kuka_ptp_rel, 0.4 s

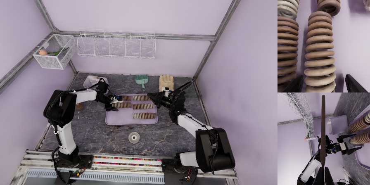R joints 10 80 36 33 -50 90, 348 -118 224, 50 86 -12, -18 -3 -98, 5. L joints -15 113 68 -26 30 68, 378 114 31, 13 -56 -81, -99 -6 -12, 68. Camera -107 -62 824, 62 1 -79, 4 -100 1

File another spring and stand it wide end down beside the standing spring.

R: GRIP(0.0)
L: PTP_REL {A1 0.03, A2 -0.06, A3 -0.19, A4 0.36, A5 -0.05, A6 -0.08}
L: GRIP(68.7)
